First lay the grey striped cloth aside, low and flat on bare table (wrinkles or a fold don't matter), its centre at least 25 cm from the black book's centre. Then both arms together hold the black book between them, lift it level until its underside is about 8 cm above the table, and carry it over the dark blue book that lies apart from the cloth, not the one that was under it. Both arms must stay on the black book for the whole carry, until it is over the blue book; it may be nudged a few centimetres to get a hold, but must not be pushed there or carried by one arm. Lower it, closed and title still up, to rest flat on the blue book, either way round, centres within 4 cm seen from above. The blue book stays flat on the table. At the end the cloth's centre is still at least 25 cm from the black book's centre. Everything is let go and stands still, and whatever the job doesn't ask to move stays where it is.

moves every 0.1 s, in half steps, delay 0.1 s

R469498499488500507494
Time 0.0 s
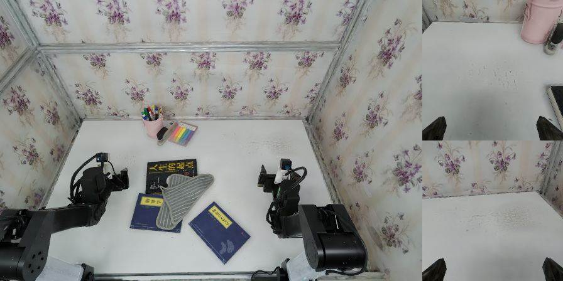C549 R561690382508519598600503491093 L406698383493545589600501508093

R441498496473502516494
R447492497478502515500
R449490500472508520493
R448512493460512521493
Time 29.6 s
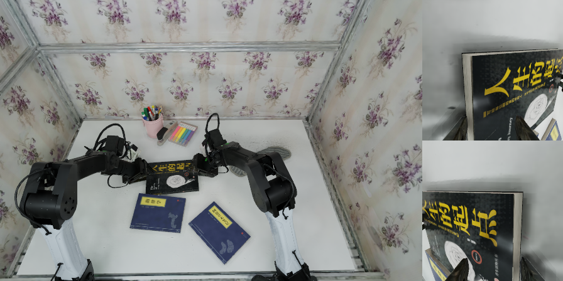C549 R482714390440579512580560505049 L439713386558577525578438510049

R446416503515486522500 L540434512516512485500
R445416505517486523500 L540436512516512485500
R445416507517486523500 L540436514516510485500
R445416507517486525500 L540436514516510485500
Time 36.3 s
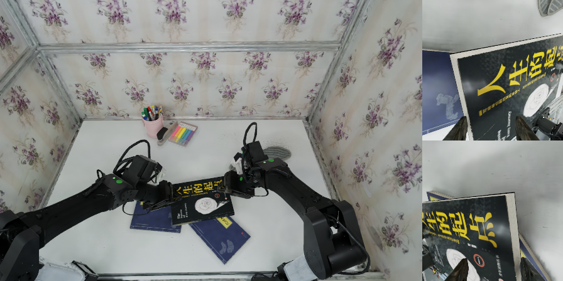C549 R514693355445582515583556503049 L472694345559578519579439506049

R508456418504482532500 L586444478523494475500
R509460416502482532500 L588442479523492473500
R512466412501482529500 L589438483524492471500
R512480410499482529500 L588448487522490470500
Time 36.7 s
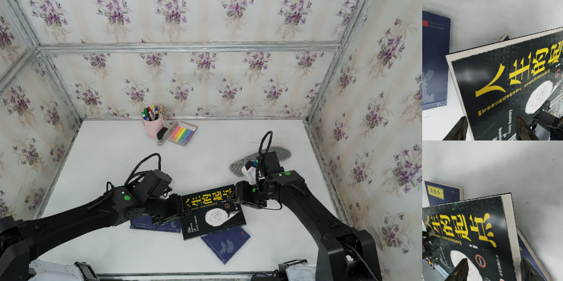C549 R522692345443581518582557504049 L481694333559579517580440506049

R511496408495484528500 L584456492522488468500
R505502415493484527500 L578460501522486468500
R492522432494484525500 L565480520522486470500
R481532452496486526500 L552492540523486473500
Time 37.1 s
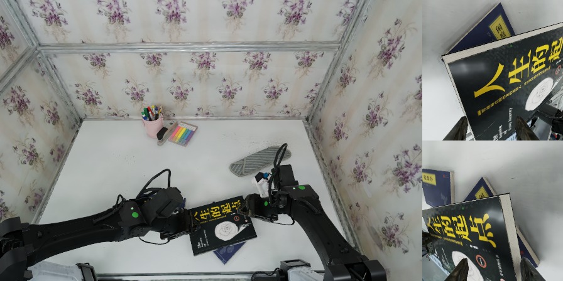C549 R528696336442580517582558505049 L487697323559579516579439506049

R474536463496486526500 L545500550523486473500
R471526476498490524500 L543498550523488475500
R470514488502490525500 L544488548523490473500
R471508493504492526500 L544482548521492472500
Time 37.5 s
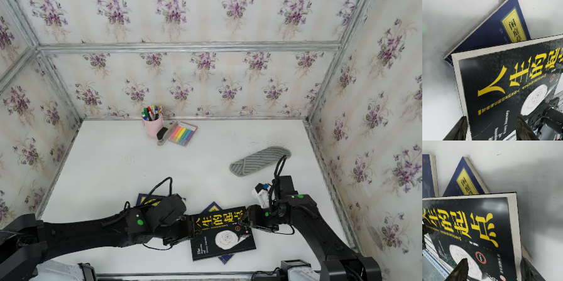C549 R529705332442581512581558504049 L487705324558580518580440507049

R471504493502492525500 L542478546521492472500
R471494491502492525500 L544468546521492474500
R471490491502492525500 L542464546521492474500
R472490489501494523500 L542464546521492474500
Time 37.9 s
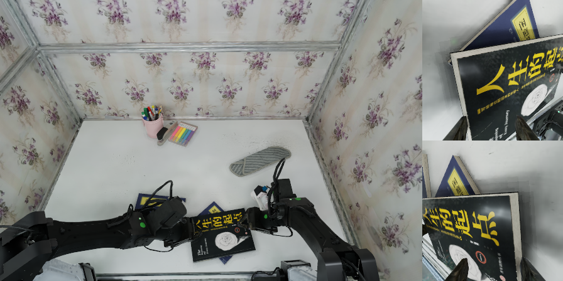C549 R529709333442580513581558505049 L487708324558580518580440508049

R472494487501494523500 L543468544521494474500
R470498486499494522500 L541472543521494474500
R473500485499494522500 L541474543521494474500
R473498485497494522500 L541474543521494474500
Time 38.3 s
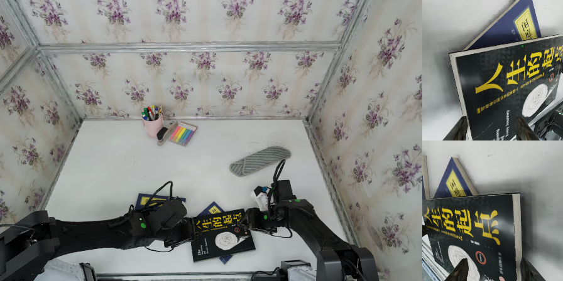C549 R529710333441580515581558506049 L487709324558579519579440508049

R471494483495494521500 L541472541520494476500
R472492479495492521500 L541468541520494476500
R472490479495492521500 L541466541520494476500
R472490479495492521500 L541466541520494476500
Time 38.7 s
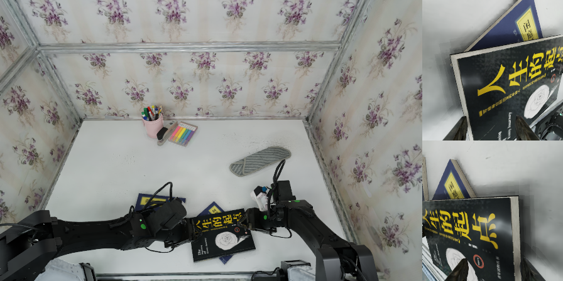C549 R529711334441580515581558506049 L487710324558579519579440508049

R472490479495492521500 L541466541520494476500
R472490479495492521500 L541466541520494476500
R472490479495492521500 L541466541520494476500
R472490479495492521500 L541466541520494476500
R476490480495494519500 L534472539517494482500
R482490483496496516500 L525478539516492485500
R493494486497498512500 L503494536514490493500
R507498489497498505500 L482508533512488501500
R519492490497498505500 L469502532512488501500
R529486491497498505500 L458494529512488503500
R534458494 L449466524510490502500
R534430496 L442444525509490504500
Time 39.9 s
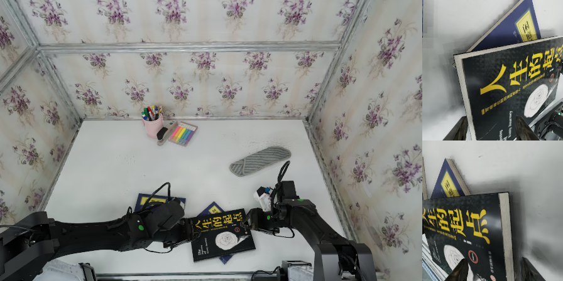C549 R533710334441579515580559504049 L486708325560577522577437508050

R527410492501494504500 L444432519506492508500
R518402484499494504500 L451428517505492512500
R506432475495494505500 L461454517505494514500
R499462469492496506500 L465486516502494515500
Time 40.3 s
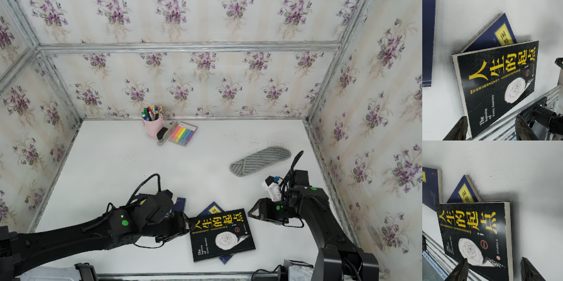C549 R537696338441579518581559509049 L483693325563574524575434507049

R498488468490498506500 L465516516502492517500
R499492477493498504500 L469520517502492515500
R499490485 L476514523505492512500
R499490487 L478510523506492510500
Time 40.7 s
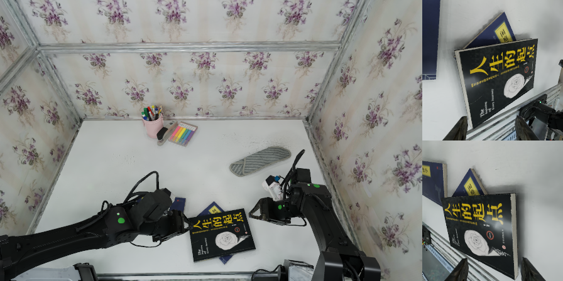C549 R537696335440579514580560507049 L481694324561576522577437508049

R500490492 L479510526506492508500
R500490492 L479510526506492508500
R500490492 L479508526506490508500
R500490494 L479508526508490508500
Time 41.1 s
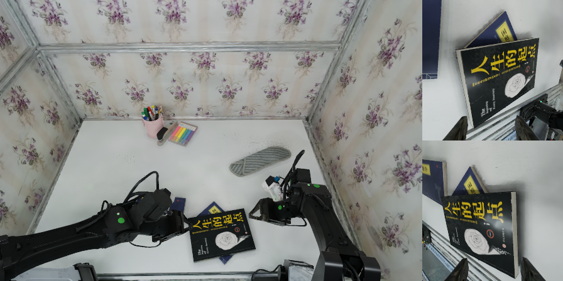C549 R537696334440579513580560507049 L481694324561577521577437508049

R500490494 L479510526508490508500
R500490494 L479508526508492508500
R500490494 L480508524506492508500
R500490494 L480508524506492508500
R501490494 L479508526508490508500
R501492496 L479508526508490508500
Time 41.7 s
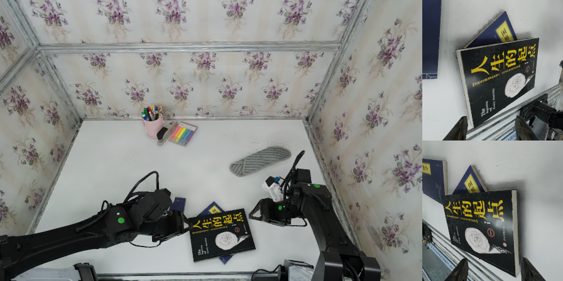C549 R537696334439578513579560506049 L481694324561577521577437508049

R500492498 L479508526508490508500
R498494500 L480508524506490508500
R500494500 L480508524506492508500
R500496502 L482508522506492508500
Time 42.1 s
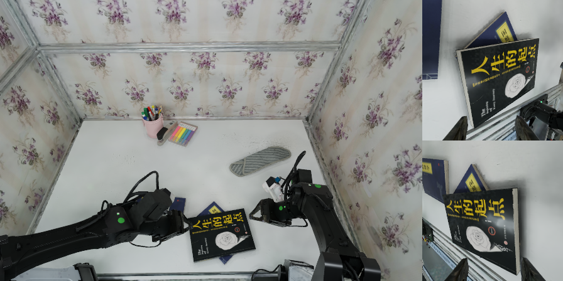C549 R537695333439578513579561506049 L480694324560577522577437508049

R500496502 L482508522506492508500
R500496502 L483508520506492508500
R500496502 L485508521506492508500
R500496502 L485508521506492508500
R500496502 L485508521506492508500
R500496500 L485508519506494508500
L485508519506494508500
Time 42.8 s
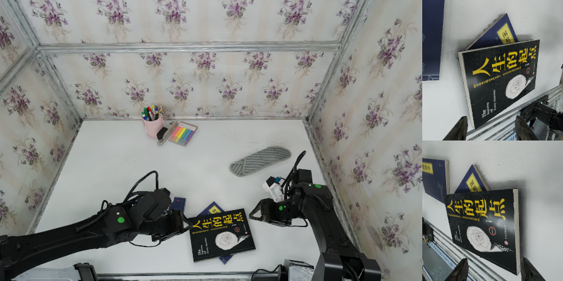C549 R537695334439578513579561507049 L480694325560577522577437508049

L485508519506494508500
L485508519507494506500
L485508519507492506500
L485508517505494505500
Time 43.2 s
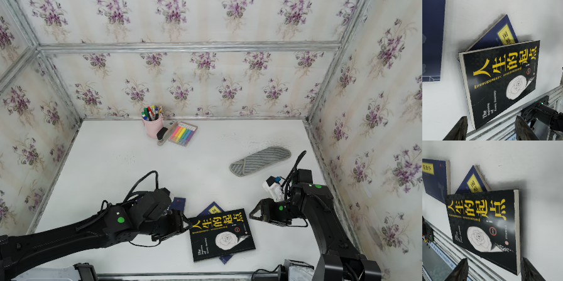C549 R537695334439578514579561507049 L480694325560577523578438508049

L488508516503494505500
L488506514503494505500
L489506512503494505500
L489506512503496505500
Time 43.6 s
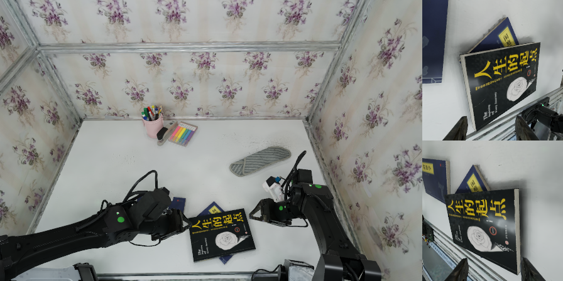C549 R537695333439578513579561507049 L480694326559577523578438508049

done
